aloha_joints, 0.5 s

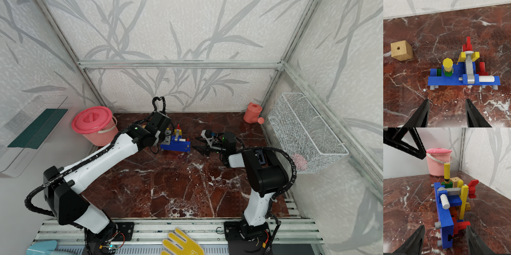R joints 11 110 44 54 -59 -10, 386 -82 134, 33 94 -10, 94 -34 -1, 54. L joints -39 97 89 -46 -21 -24, 379 78 211, 64 -6 -76, -12 -99 -2, 41. Camera -53 -57 797, 64 0 -77, 0 -100 0
[-0.680, 1.697, 1.546, -0.808, -0.358, -0.423, 0.44, 0.194, 1.914, 0.764, 0.936, -1.025, -0.173, 0.57]

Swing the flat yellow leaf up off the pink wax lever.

[-0.678, 1.689, 1.549, -0.786, -0.360, -0.420, 0.45, 0.194, 1.914, 0.764, 0.936, -1.025, -0.173, 0.58]
